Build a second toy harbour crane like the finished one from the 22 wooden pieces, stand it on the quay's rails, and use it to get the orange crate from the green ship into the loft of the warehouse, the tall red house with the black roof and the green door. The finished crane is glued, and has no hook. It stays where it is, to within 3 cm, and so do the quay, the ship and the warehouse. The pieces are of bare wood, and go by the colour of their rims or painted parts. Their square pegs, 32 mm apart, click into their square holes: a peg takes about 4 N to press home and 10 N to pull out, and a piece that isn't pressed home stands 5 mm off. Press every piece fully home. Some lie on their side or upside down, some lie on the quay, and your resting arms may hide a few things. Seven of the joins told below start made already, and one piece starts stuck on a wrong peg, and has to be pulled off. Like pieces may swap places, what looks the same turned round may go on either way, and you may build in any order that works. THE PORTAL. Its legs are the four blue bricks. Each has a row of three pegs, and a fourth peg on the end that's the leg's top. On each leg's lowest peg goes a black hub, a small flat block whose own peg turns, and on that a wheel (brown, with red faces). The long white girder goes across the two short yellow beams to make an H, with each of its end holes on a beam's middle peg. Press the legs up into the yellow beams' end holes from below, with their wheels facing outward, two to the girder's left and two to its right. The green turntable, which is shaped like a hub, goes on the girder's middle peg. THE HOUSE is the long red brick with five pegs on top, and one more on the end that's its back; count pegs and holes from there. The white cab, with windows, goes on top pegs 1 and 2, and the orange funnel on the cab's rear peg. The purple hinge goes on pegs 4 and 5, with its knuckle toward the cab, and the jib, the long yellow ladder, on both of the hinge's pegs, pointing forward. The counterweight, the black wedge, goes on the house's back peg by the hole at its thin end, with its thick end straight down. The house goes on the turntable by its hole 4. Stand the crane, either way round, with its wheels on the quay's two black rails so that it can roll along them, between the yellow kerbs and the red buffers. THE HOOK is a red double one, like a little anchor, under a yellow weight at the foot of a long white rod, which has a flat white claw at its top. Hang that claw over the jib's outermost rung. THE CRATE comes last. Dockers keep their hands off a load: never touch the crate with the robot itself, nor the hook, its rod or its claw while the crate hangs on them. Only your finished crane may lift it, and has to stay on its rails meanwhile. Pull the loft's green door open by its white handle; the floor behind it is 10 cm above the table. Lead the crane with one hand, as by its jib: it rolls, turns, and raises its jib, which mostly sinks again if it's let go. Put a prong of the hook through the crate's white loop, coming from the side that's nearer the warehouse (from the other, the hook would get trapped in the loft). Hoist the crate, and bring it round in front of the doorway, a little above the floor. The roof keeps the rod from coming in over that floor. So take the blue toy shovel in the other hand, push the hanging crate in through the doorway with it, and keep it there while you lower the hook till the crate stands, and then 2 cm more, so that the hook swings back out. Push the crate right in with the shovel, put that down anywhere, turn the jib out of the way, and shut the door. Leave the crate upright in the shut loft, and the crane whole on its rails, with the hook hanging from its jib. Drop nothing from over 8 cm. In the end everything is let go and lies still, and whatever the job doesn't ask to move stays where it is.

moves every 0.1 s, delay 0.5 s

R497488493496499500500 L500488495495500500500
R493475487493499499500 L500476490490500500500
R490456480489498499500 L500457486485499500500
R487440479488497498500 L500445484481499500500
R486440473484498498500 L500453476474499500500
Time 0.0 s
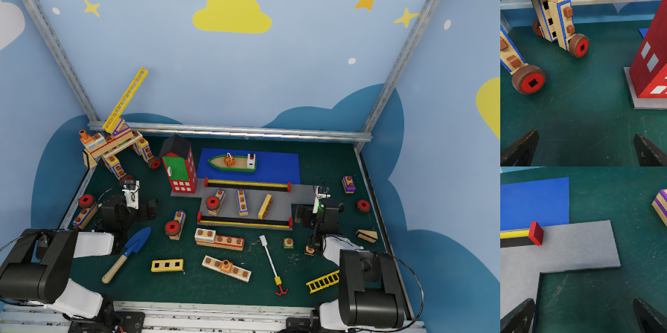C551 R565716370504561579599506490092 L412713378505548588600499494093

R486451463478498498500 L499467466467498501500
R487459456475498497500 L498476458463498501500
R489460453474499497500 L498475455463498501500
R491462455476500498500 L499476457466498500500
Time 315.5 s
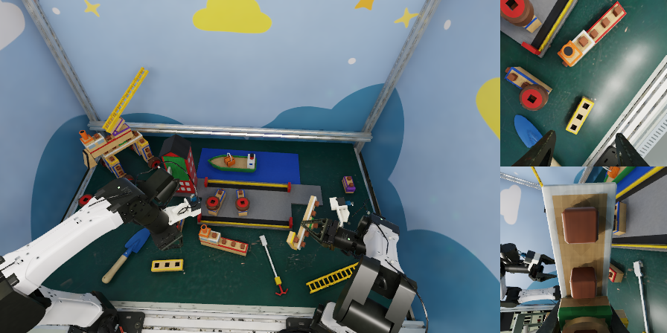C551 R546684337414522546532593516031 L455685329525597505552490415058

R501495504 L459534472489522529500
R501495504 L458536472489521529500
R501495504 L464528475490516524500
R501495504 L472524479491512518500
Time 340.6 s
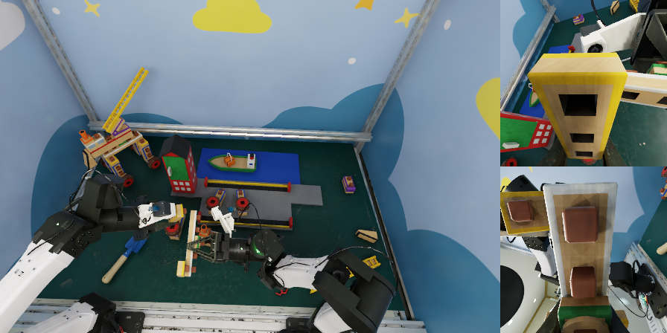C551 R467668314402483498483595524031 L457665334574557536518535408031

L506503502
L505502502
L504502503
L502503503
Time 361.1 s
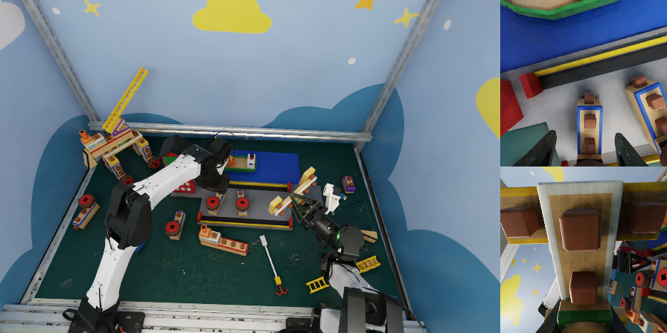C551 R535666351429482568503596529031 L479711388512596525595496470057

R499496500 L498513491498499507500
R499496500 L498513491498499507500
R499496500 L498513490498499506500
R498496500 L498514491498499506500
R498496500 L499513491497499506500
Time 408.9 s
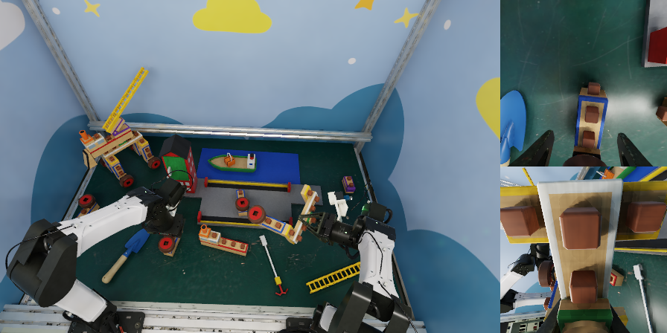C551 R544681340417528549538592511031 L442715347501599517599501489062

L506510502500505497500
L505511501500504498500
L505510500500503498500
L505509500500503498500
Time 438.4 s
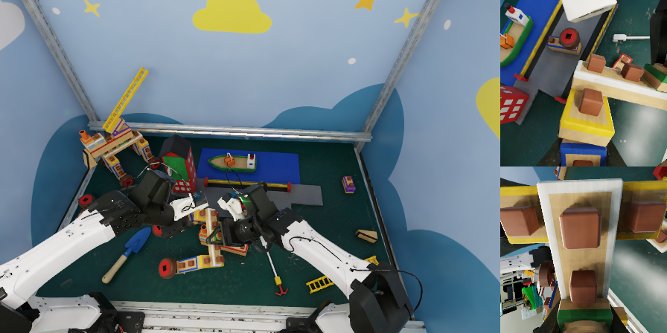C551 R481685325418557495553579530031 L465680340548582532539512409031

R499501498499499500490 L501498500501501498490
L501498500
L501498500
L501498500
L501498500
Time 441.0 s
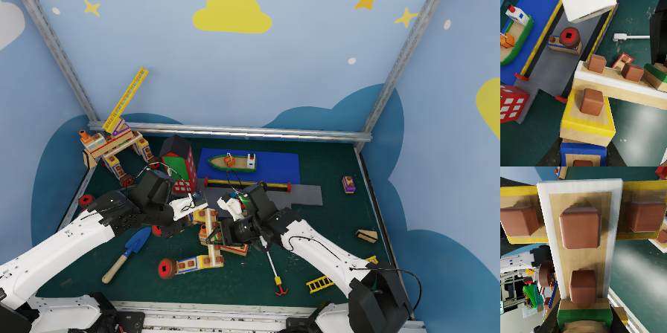C551 R480685325418557494553579530031 L465680340548582532539513409031

R502505501 L501497499
R502505501 L500497499
R503505502 L500497499
R503505502 L501497499
R503505502 L500497499
R502505501 L500497499
R502505501 L501497499
R502505501 L501497499
R502505502 L505495498500502498490
R502505503 L509492497500503497490
R501505502 L510491500503507495490
R501505500499500499490 L510490503507509492490
R501505499 L511490503509513490490
R501505499 L513489502511516488490
R500503498 L513487502512516488490
R500503498 L513487503512517488490
R500502497499499499490 L513487503512517489490
R500502496 L512487503513517489490
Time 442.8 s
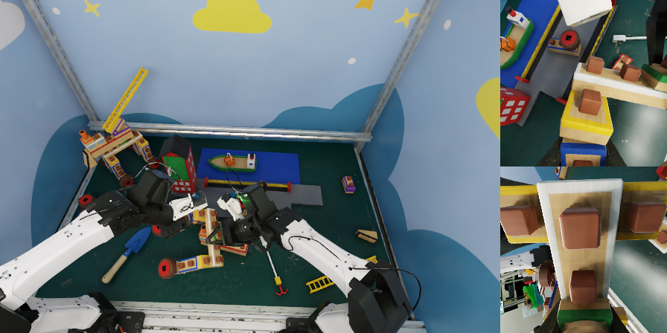C551 R480685325418557494553580530031 L465680341550580532536514408031

R500503496 L513485502511514490490
R500503495 L514482501509511490490
R500507492497498498490 L517475500510510489490
R501510489495497497490 L521468500511510487490
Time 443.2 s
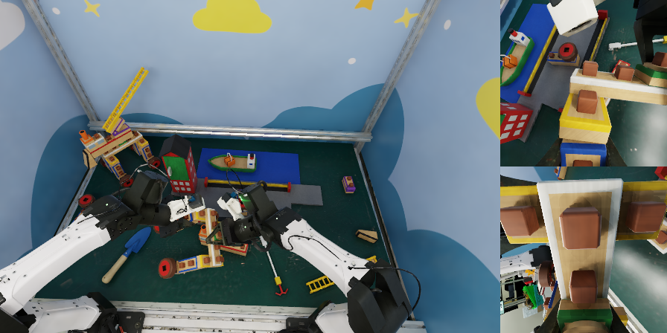C551 R480685325418557494553580530031 L466680341559574531527518405031

R501514487494497496490 L524462501511510487490
R502517485493497495490 L527455502512509487490
R502517485493497495490 L526455501511508485490
R502516485493497495490 L525456501509506483490
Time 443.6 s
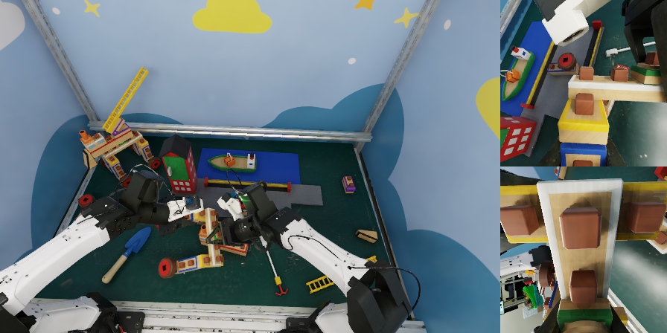C551 R480685325418557494553580530031 L467680342565570530520522405031

R502516485493497495490 L524456501511508481490
R502516485493497495490 L524456501512509479490
R502516485493497495490 L524456501514512480490
R502517485493497495490 L524456501515514482490
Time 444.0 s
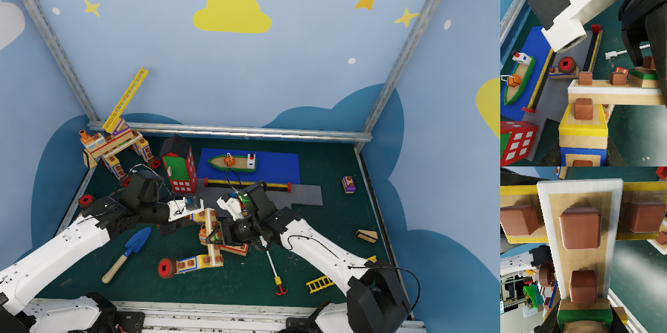C551 R480685325418556494552580530031 L467679342566569530518524405031

R502513488494497496490 L520462501512512487490
R502510490496498497490 L517468501510509490490
R502507492497498498490 L513475501507507494490
R502505494498499498490 L510481501506506497490
R502505494498499498490 L510481501506506497490
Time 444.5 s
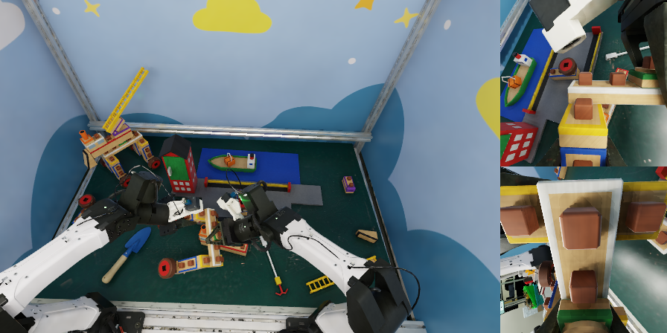C551 R480685325418556494553580530031 L467680342568567530518524405031

R502503496498499499490 L507485502505505498490
R502501497499500499490 L505488502504504499490
R502500498 L504491501503503500490
R502499499500500500490 L502493501502503501490
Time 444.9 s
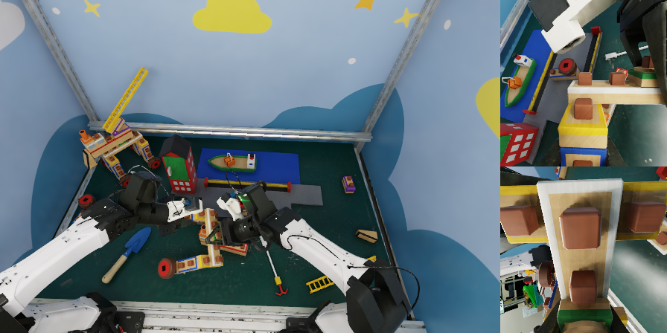C551 R480685325418556494552580530031 L467680342568567530518525405031

R502498500 L500496501501502502490
R502497500501500501490 L499498501
R502497500 L498499500498498500490
R502497500 L497500499496494498490
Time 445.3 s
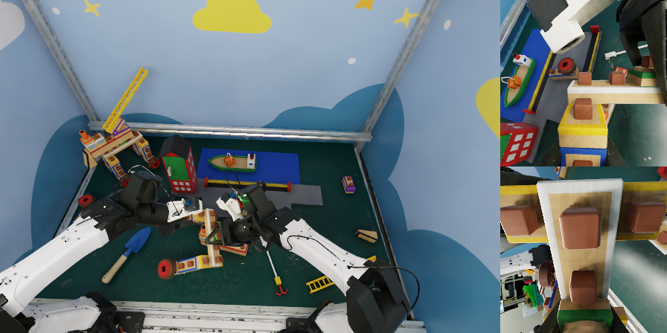C551 R480685325418556494552580530031 L467680342568567529517525405031

R502497500 L497500499497497499490
R502497500 L497500500499499499490
R502497500 L498500499
R502497500
R501497500 L498500499
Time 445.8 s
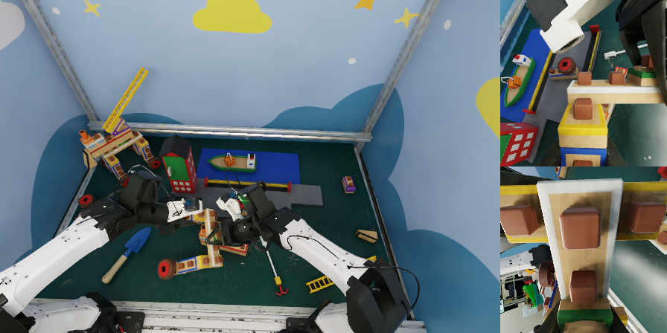C551 R480685325418556494552580530031 L467680342568568529517524405031

R501497499 L498500499
R501497499 L498500499
R501497500 L498500499
R502497500 L498500499
R502497500
R501498500
R501498499
R501497499
R501498500
R502498500
R502498500
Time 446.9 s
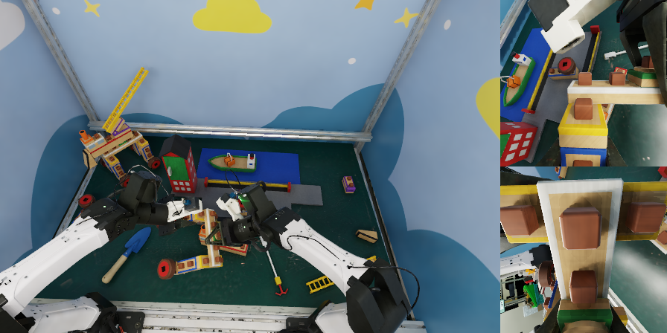C551 R480685325418556494552580530031 L467680342568567529518524404031

R502498500
R502498500 L499501499500500500527
R502498500 L499501499500500500527
R502498500 L500501499500500501524
R500497501 L502505499
R499496502 L502508499498501502500
R499496502 L502508499498501502500
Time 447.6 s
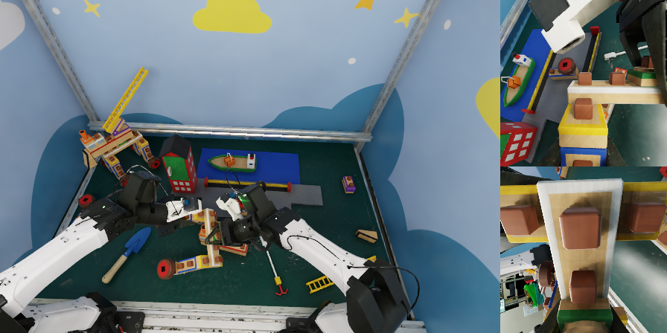C551 R480685325417556493552580530031 L467679342568567529518524404032

R499496502 L495501495498501503500
R499496502 L487493492498500503500
R499495502 L480486488498500503500
R499496503 L478479486
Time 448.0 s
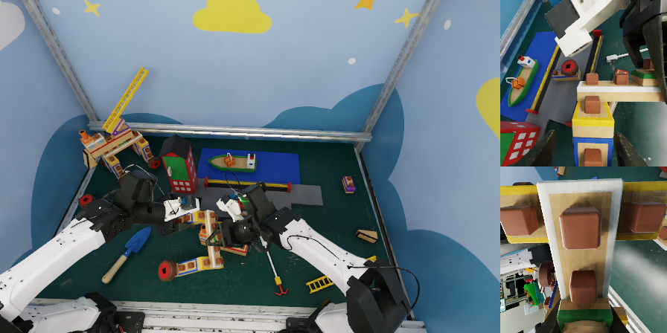C551 R480686324418557492553580529031 L466678342569565531519525405057

R511496504500503498490 L487486488499502503500
R522496506497504495490 L495497490497503503500
R535494509496505493490 L500507492496503504500
R542490510497505493490 L501509495496502504500
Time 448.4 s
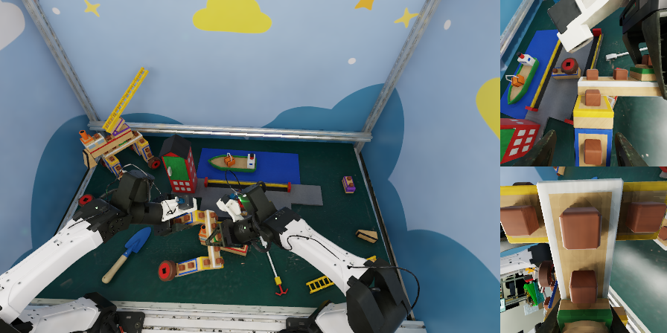C551 R480686324418557492553580529031 L463676341569565531520524405057

R542484509498504494490 L501507497497502504500
R542482506499502496490 L495508501497500506500
R543484504499501497490 L488509504498498509500
R542486502498501499490 L483509507498496511500
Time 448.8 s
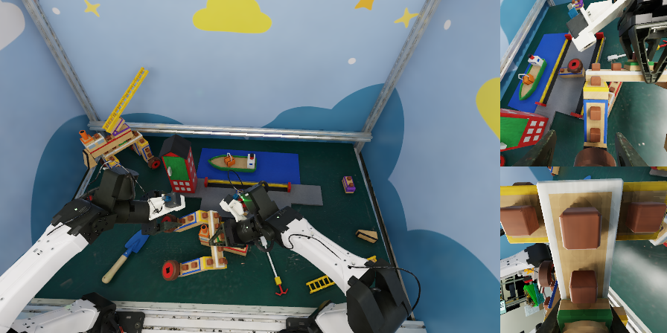C551 R484687325420560493557579525031 L459670339570564532521526406057

R542486501498501501490 L476510511498494514524
R541484500499501503490 L470513514498493518524
R539483500499501504490 L467516515497492520513
R537484500500501505490 L465518514496492521500
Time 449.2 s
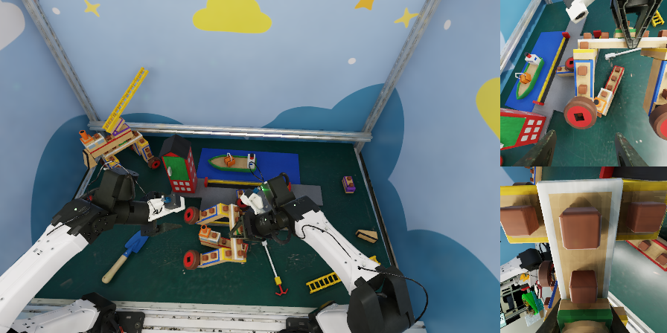C551 R498686330425566497564574518031 L458671339569565532520525405057

R536485500500502507490 L463518513495492522500
R535487500499502508490 L462517513495493522500
R535489502500503509490 L461517513494494522500
R534490503501503510490 L460518513493494522500
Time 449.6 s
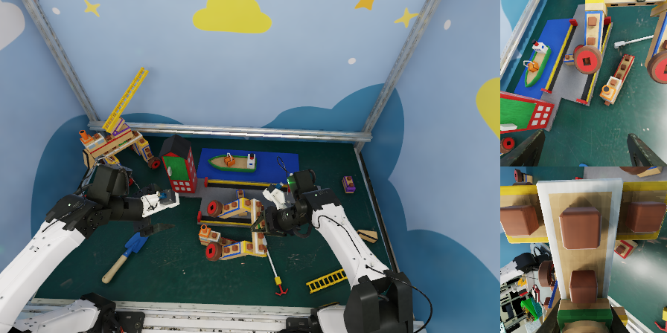C551 R514685334427568502568572513031 L451671342562570537524528407080

R532491503502504511490 L460518512492494522500
R528492503502504512490 L458518512491495523500
R524492503503504512490 L454518512490495524500
R516492501503502512490 L458517510490496522500
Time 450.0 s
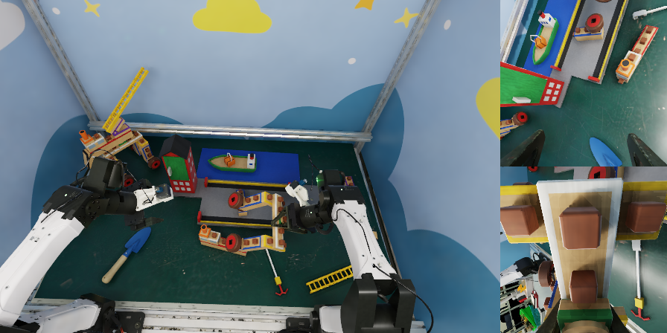C551 R528683337426567510568573512031 L442673348547578541527531409080

R502490497504498509490 L458518509489497522500
R489490493504494507490 L457518508487498522500
R484490491503493506490 L458517508487498521500
R480490489505491505490 L456518508486498521500
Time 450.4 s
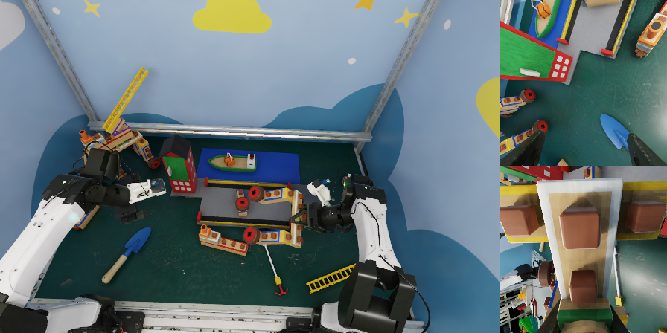C551 R542684340425563520566574511031 L430675353531586541529533410080

R479490488507490504490 L455518507485499521500
R478491487507489504490 L456517506484499520500
R478494485507489503490 L455519506483500519500
R479496485506488503490 L454520505482500519500
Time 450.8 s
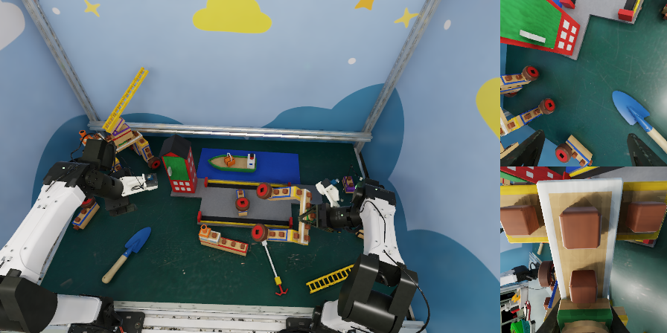C551 R546684341425561524565574518031 L419678359514591538529533410080

R480497485507488503490 L454519505481501518500
R480497485507488502490 L454520504480501517500
R480498485507488502490 L454520503479502516500
R481497485507488501490 L455521502478502516500
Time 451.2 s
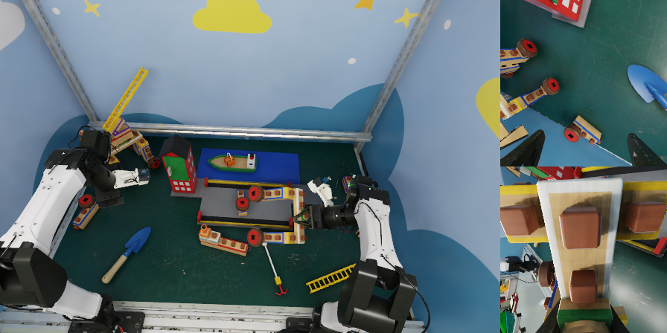C551 R542683341424561522565569533031 L406681365499595531527530409080

R482498485507489501490 L455523501478502514500
R483499485507489501490 L456524500477503513500
R483501485507488500490 L457525498477503512500
R482501485509487500490 L461530496478503510500
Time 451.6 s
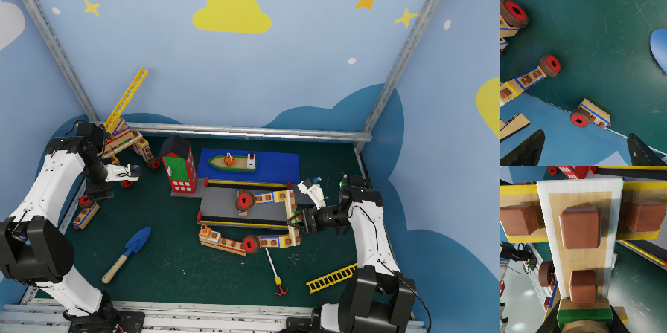C551 R537683339423561519561562549031 L393685371487597521526524407080

R480502485510485499490 L465535493478503509500
R485502487507489499490 L476530490481503507500
R485502488508488499490 L485529489485503506500
R485504487510487498490 L493528490488503505500
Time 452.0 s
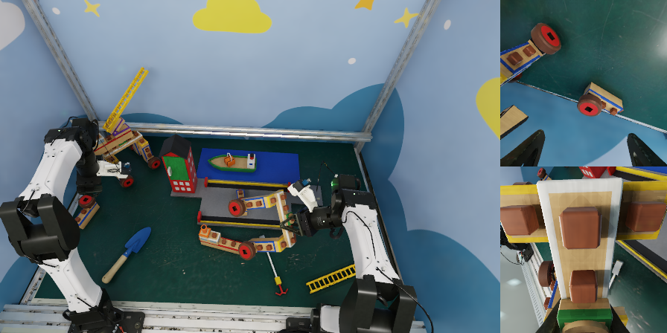C551 R532682338422561517556553564031 L379690377477597510526516405080

R481505485512484498490 L496524490489503504500
R480504484514483498490 L498519489489503504500
R480504486515483499490 L498514489490502504500
R481504488516483499490 L499514488489502504500
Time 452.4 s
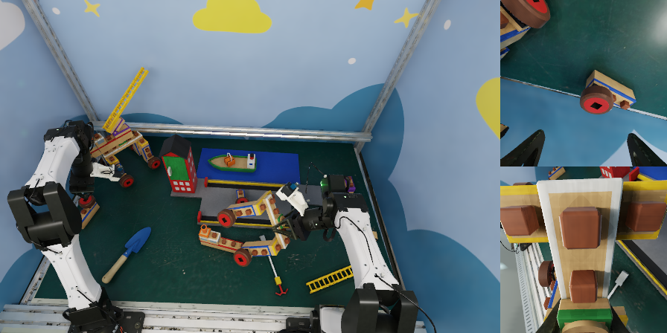C551 R526682336421560514546542578031 L369698379472596500525507404080

R481504488516483499490 L499513487488502503500
R481504489516484499490 L499512487488502503500
R481504489516484499490 L499512486488502503500
R481504489517484500490 L499512487489502503500
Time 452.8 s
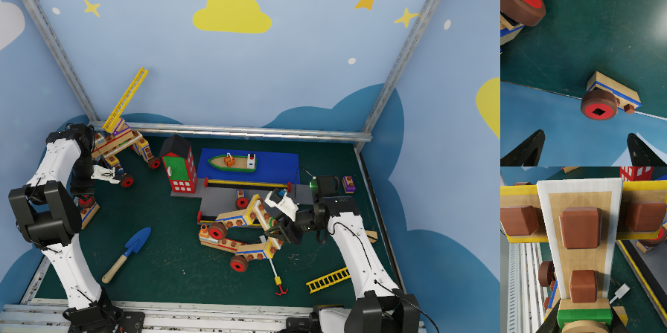C551 R521682334421561510534529589031 L368701379471596500524507403080

R481504490517484500490 L499512487489502503500
R481504491518484501490 L500512487489502503500
R480503491518485501490 L500512486488502503500
R480503491519485502490 L500512486488502503500
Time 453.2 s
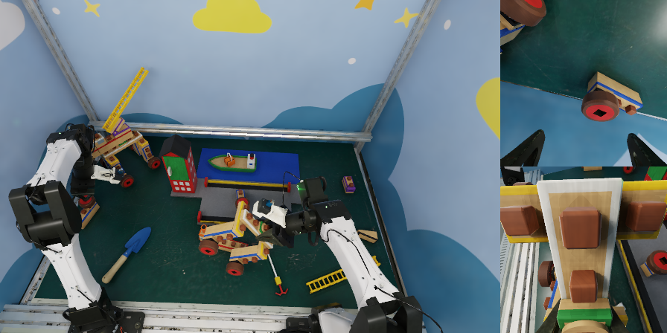C551 R514682332420560507516510598031 L368701379471596501524508403080

R480502492519485502490 L500512486488502503500
R479502493519485503490 L500512486488502503500
R479502494520486503490 L500512486488502503500
R479503494520486504490 L500512486488502503500
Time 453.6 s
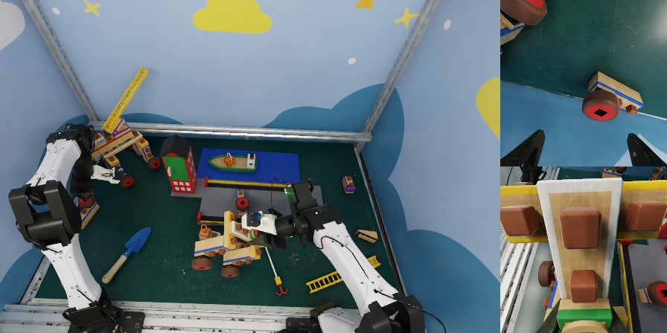C551 R506683329419559503495488599031 L368701380471596501524508403080

R479503494520486504490 L501512487489502503500
R478501495521487505490 L502510490491501502500
R476501495522487506490 L502505493495501501500
R476502496522487506490 L502502496497501500500
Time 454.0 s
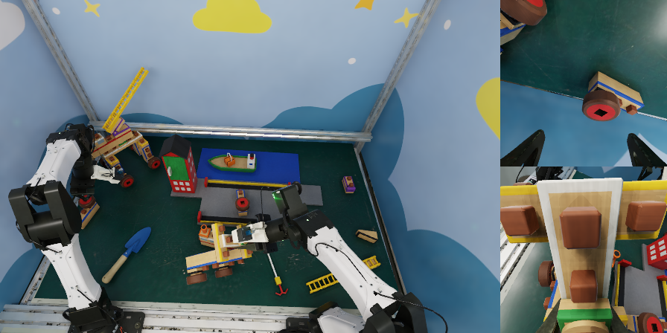C551 R498683326418557500477468592031 L368701379471596501524508403080

R476501497522488507490 L502502497
R475500499522488507490 L503502497
R474502499522489507490 L503502497
R474503499522489508490 L503502497
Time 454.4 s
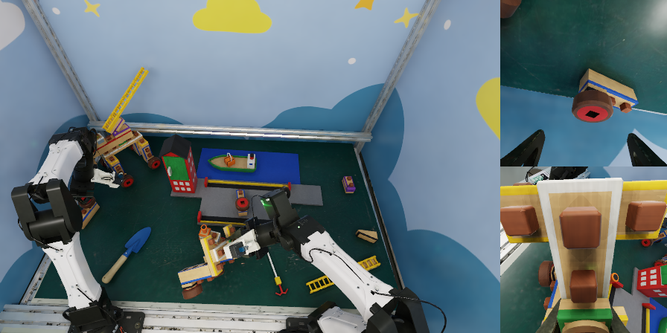C551 R491684323416554497464449578031 L367704377468595494524501403080

R473502498523490509490 L503502497
R474501499522490509490 L503502497
R480499502517494508490 L503502497
R482498504516496507490 L503502497
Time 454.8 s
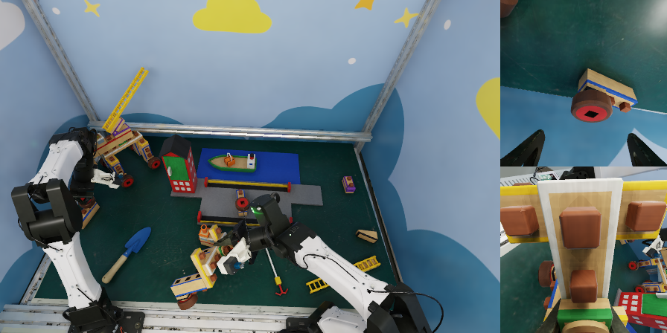C551 R483683320414550494457431558031 L367704377468595493523501403080

R484498504514497507490 L502501498
R483499502513497506490
R485500503511498506490
R489500504508500504490
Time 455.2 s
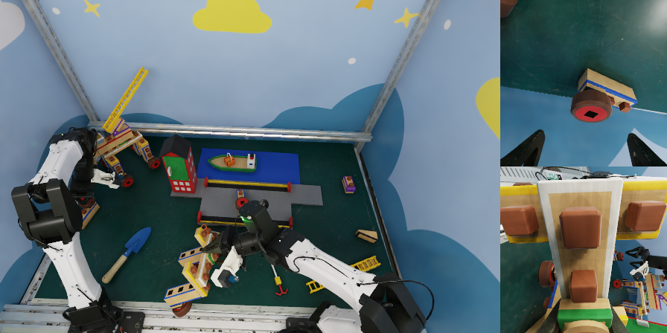C551 R476685317411546491455419537031 L367704376468595493523501403080

R490499505508500504490
R490499504508500505490
R488500503508500505490
R488500503508500505490
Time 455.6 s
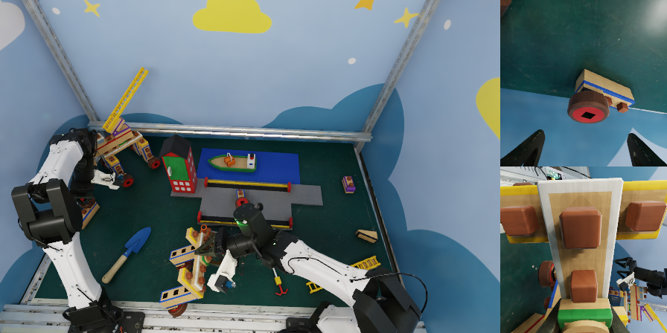C551 R472684316410542490457413523031 L367704376468595492523500403080

R490499505506501504490
R494498506505502503490
R496499507503503502490
R496499506502503502490
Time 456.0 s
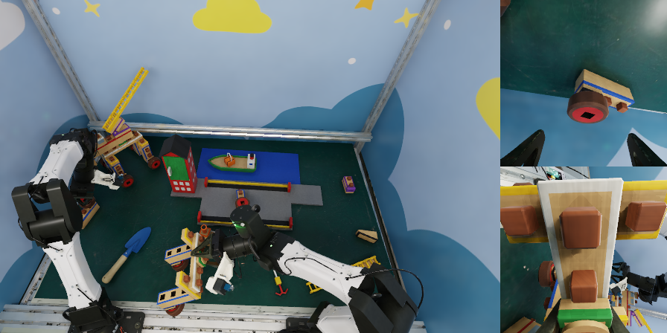C551 R469684315409540490459410515031 L367704376468595492523499403080

R496499506501503501490
R497500506501503501490
R497500506501503501490
R497500506501503501490
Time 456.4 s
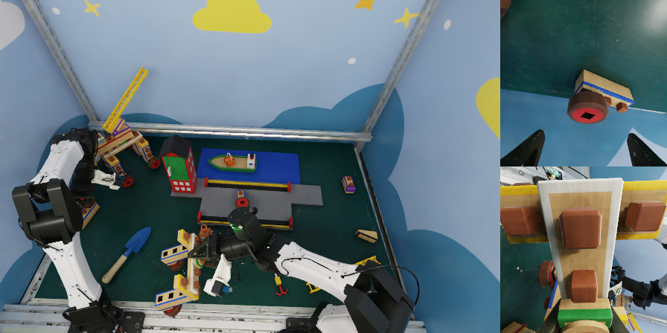C551 R467684315408538489461408509031 L367704376468594492523499403080

R497500506501503501490
R497500506500503501490
R497500506500503501490
R497500506500503501490
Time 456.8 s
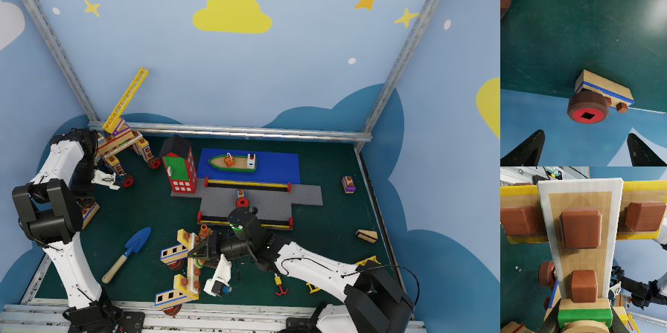C551 R467684315408538490461408508031 L367704376468594492523499403080

R497500506500503501490
R497500505500503501490 L496507499501499502500
R497500506500503501490 L491514498
R497500505500503501490 L492513499
R498500505500503501490 L490511501503500502500
R498499505500503501490 L490510503503500502500
R498500505500503501490 L490512501503500502500
R498500504500503500490 L489509501503499502500
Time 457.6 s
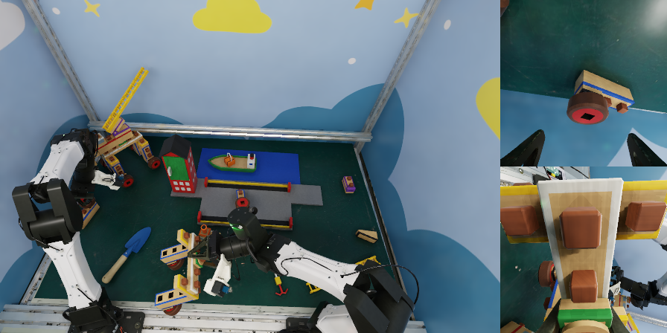C551 R467684315408538490461408508031 L367705375468594491523499403080

R498500504500503500490 L489508501503499502500
R498500504500503500490 L489506501503499501500
R498500504500503500490 L490505501
R498500504499503500490 L491506500
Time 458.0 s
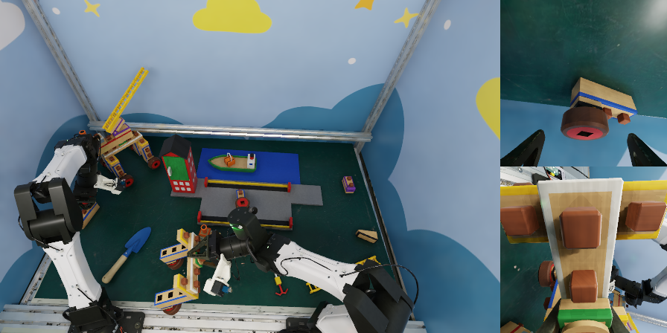C551 R467684315408538490462408507031 L367710375467594491522498402080

R498500503 L491507500
R499500503 L492507499
R499500503 L493505500
R498500502 L494504500
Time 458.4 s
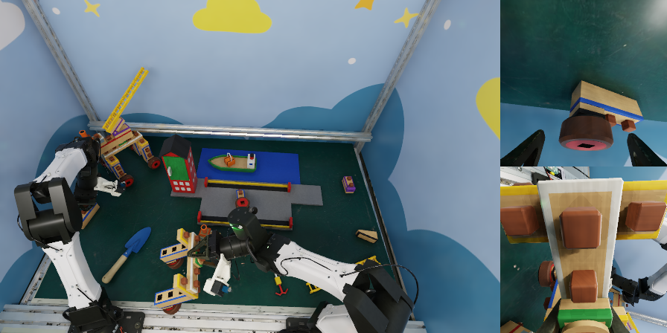C551 R467684315408538490462408507031 L365713375466594492522499402080

R498500502 L495503499
R499500502 L495503499
R499499503 L495503499
R499500503 L495502498
